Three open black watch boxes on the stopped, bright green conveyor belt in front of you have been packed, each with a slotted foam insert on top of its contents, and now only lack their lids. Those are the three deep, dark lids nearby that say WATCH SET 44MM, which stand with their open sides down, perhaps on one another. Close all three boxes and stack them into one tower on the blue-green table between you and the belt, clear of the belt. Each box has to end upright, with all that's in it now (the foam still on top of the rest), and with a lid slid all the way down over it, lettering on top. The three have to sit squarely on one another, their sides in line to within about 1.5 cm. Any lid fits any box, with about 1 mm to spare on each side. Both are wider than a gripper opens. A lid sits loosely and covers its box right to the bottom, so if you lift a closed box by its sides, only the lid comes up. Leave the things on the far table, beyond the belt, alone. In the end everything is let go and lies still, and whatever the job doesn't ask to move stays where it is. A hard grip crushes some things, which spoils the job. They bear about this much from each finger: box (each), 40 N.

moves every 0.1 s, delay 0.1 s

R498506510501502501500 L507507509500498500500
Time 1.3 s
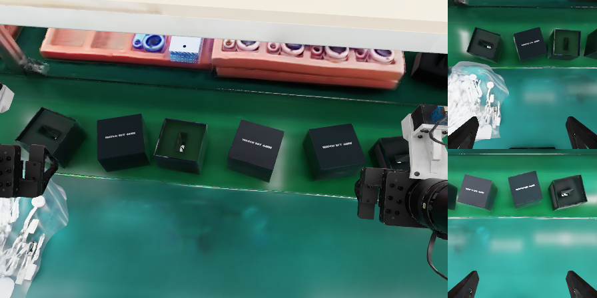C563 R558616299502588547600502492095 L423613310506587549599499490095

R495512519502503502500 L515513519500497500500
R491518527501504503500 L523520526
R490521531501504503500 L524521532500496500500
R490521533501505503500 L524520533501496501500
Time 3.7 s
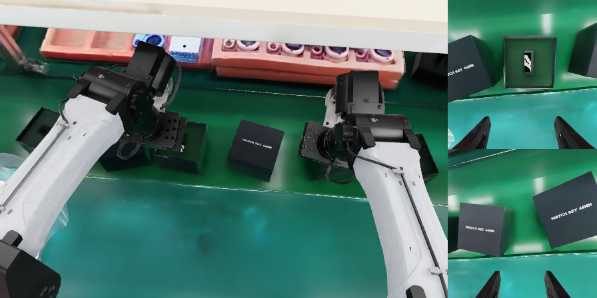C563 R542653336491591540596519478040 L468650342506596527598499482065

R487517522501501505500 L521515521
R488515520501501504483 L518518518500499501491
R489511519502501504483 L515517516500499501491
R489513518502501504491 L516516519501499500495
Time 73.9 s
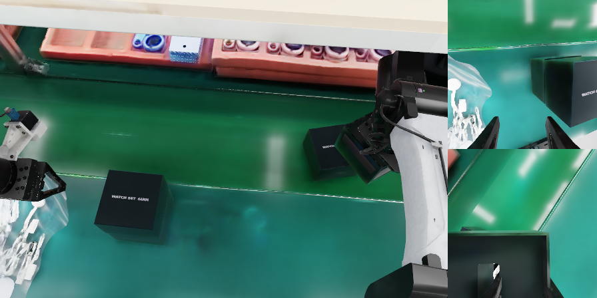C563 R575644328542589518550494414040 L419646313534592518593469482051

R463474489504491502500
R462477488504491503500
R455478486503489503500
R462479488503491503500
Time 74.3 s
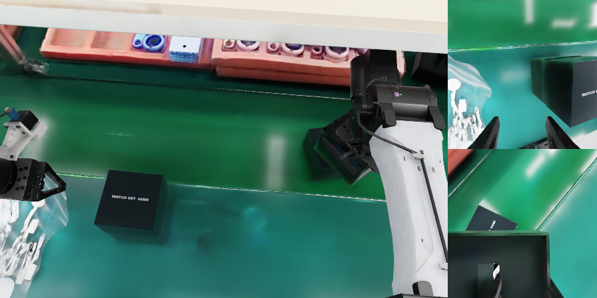C563 R564640326540589523559494420040 L419646313534592518593469482051

R463478488504492503500
R462480487504492503500
R454479486503490503500
R464480487504493503500
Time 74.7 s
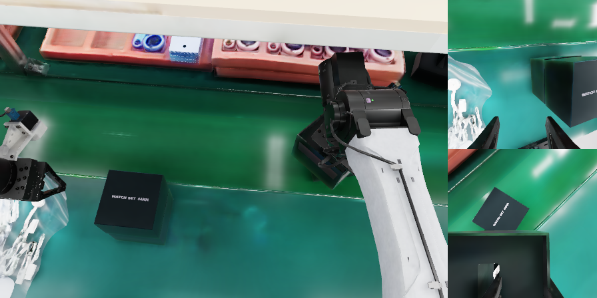C563 R552638325536589527568494427040 L419646313534592518593469482051

R466480487504493503500
R465479487504493503500
R457478485504491503500
R465479487504493503500
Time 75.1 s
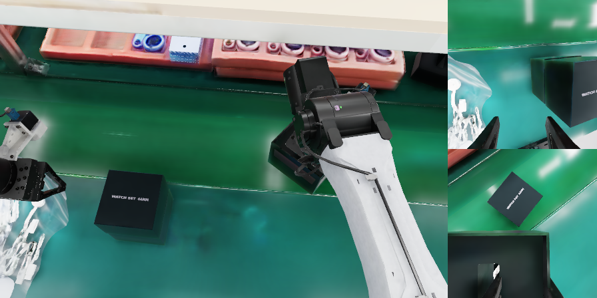C563 R538637322533590530576493436040 L419646313534592518593469482051

R467477488505494503500
R466476489506494503500
R459475488506491503500
R467477489505493503500
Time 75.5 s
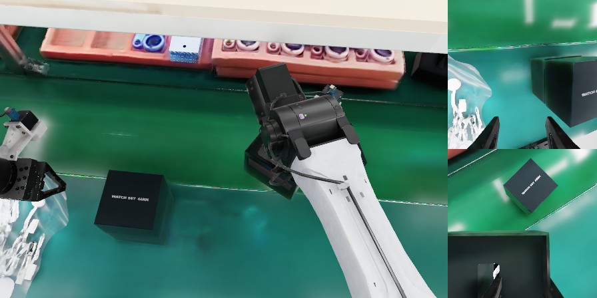C563 R528636320530590532582494442040 L419646313534592518593469482051

R469478489505494503500
R467479489504494503500
R460481488504492502500
R467484490503493502500
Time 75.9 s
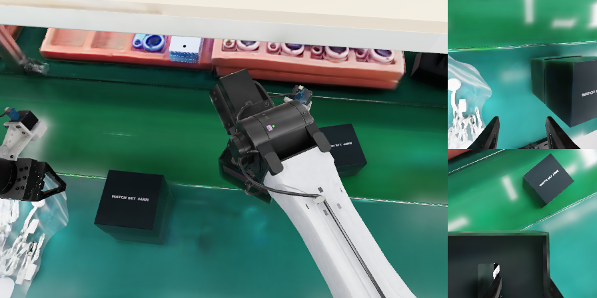C563 R517632318525589537587496451040 L419646313534592518593469482051

R469488491502494502500
R468490491501494501500
R460488490502492501500
R467489491502493502500
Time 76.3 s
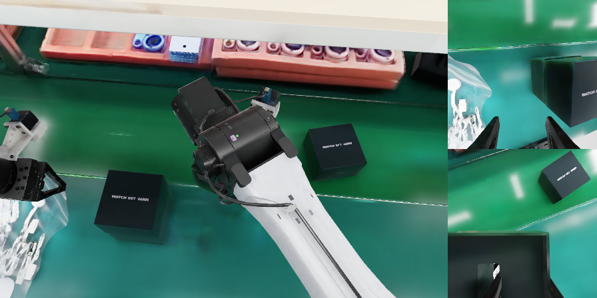C563 R505632316521589539591496459040 L419646313534592518593469482051

R468489490502494502500
R468489490502494502500
R460489489502493502500
R468490490501494502500
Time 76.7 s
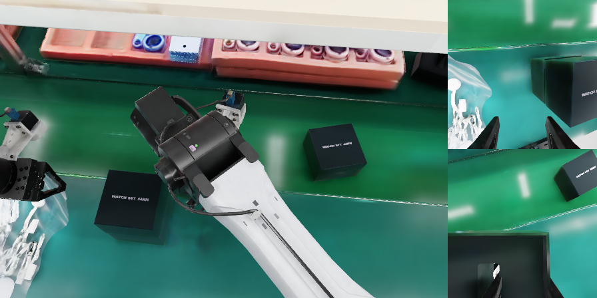C563 R494631314517589541595496468040 L419646313534592518593469482051

R469491490501494501500
R468491490501494501500
R461491489501493502500
R468492489501494502500
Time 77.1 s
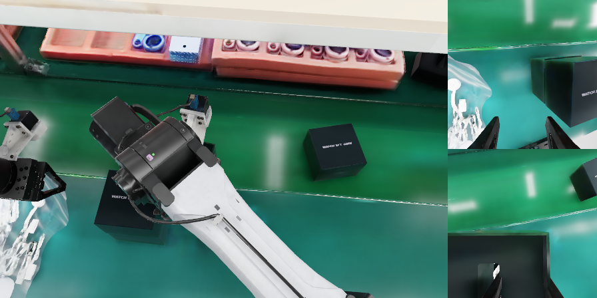C563 R482631313514589543597496476040 L419646313534592518593469482051

R471493489501495502500
R474493490501496502500
R471492491501496502500
R473494490501496502500
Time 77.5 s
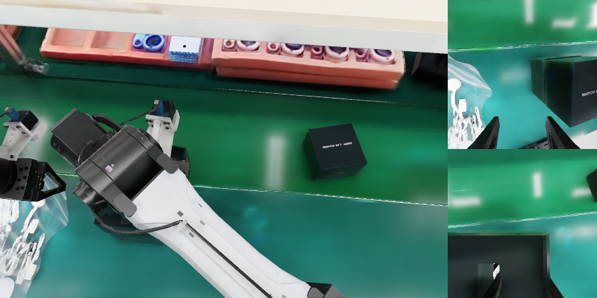C563 R471632311510589544598497483040 L419646313534592518593469482051

R481494491501497501500
R488495491501498501500
R490494493
R491495494501499502500
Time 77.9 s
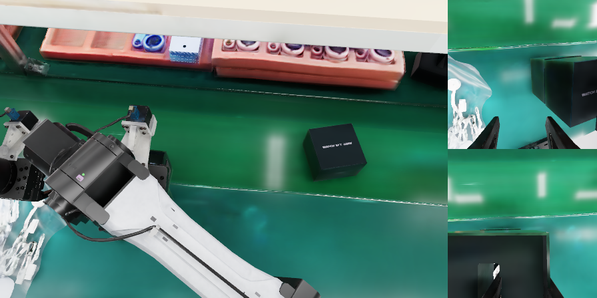C563 R466633309509589544599496487040 L419646313534592518593469482051

R490495495
R491495495501499502500
R490495495502498502500
R490495494502498502500
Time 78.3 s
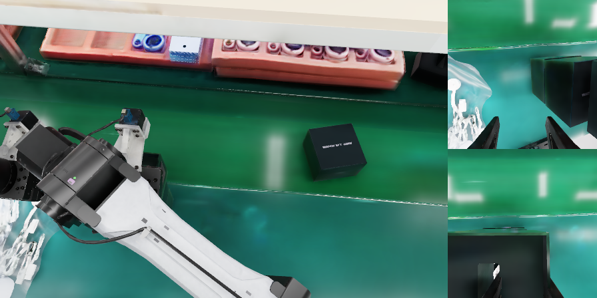C563 R463635309509590544599496488040 L419646313534592518593469482051

R492494495502499503500
R494494497502499503500
R496494498
R497493498
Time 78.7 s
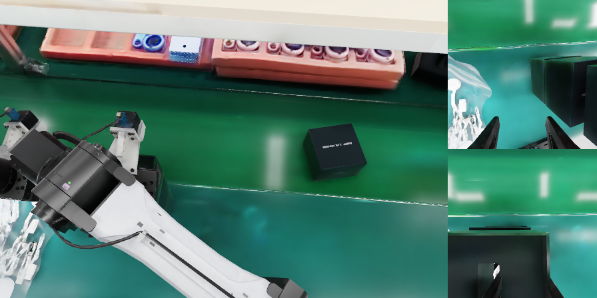C563 R462635308508589544599496489040 L419646313534592518593469482051

R497492498
R497492498
R497492498
R498492498
R499492499
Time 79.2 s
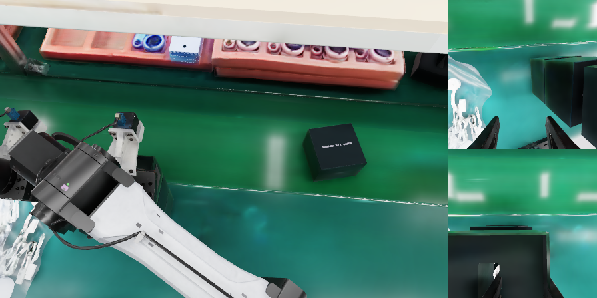C563 R461635308508589544599497490040 L419646313534592518593469482051

R500492500
R501492500
R501494500
R501495499
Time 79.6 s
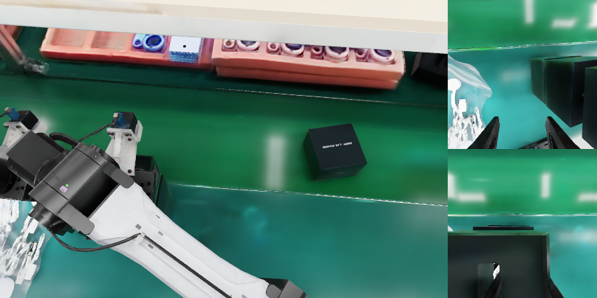C563 R461634308507589545599498490040 L419646313534592518593469482051

R501495500
R501496499
R501497499
hold
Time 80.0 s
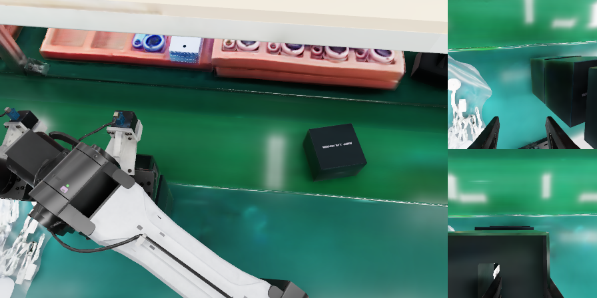C563 R461633308505589546599499489040 L419646313534592518593469482051

hold
R501503500
R501503500
R501503500
R501503500
R501503500
R500502500
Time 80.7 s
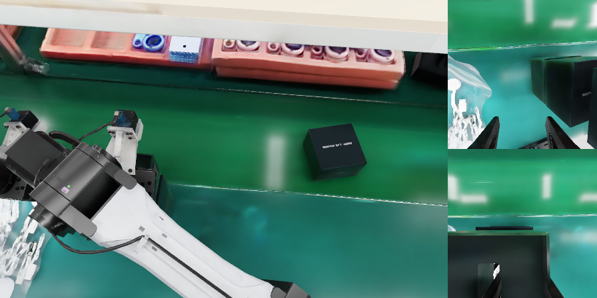C563 R461633308506589545599499489040 L419646313534592518593469482051

hold
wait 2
R498506501500501501500
R497511503
R497514502
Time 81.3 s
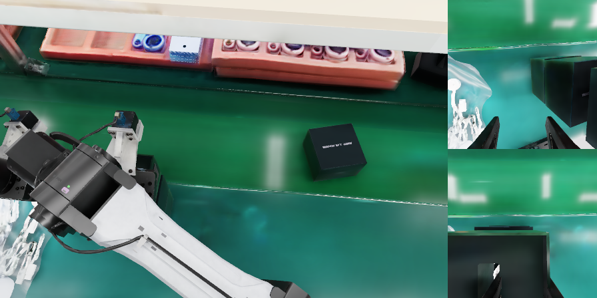C563 R461635308507589545599498489040 L419646313534592518593469482051

R497511502
R499506501501501503500
R499504501
R499503501
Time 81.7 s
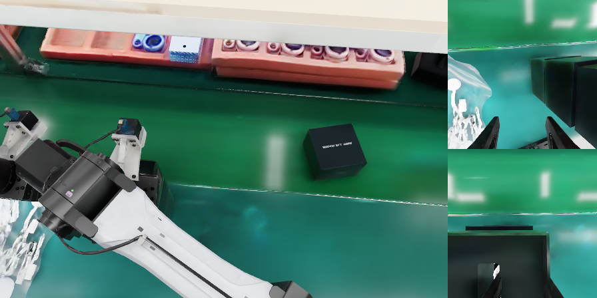C563 R462638308507589545599498489040 L419646313534592518593469482051

R498503501
R498502501500500501514 L502486498502500498500
R498502501499500501513 L505471497505499495500
R500496500499500500508 L507458499508498494500
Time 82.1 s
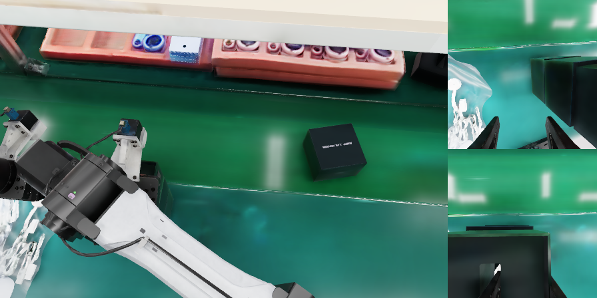C563 R461638308506589545599499489052 L418644314534592520594469483051

R502489499 L512452501511497493500
R503484499498500498500 L516449501512497492500
R504472500501499502500 L531448508515495491500
R505467501504497504500 L544448516518494491500
